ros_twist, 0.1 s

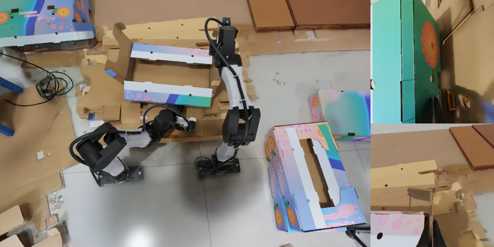R 502 -259 288, 84 -12 -52, -14 -99 0, 3. L 280 -78 127, 74 -59 -33, -33 10 -94, 0. Camera -151 -29 1017, 36 -6 -93, -8 -100 3

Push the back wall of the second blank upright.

right_twist: {linear: {x: 0.000, y: 0.000, z: 0.000}, angular: {x: 0.00, y: 0.00, z: 0.00}}
right_gripper: {position: 0.000}
left_twist: {linear: {x: 0.021, y: 0.000, z: 0.003}, angular: {x: 0.00, y: 0.00, z: 0.00}}
left_gripper: {position: 0.000}
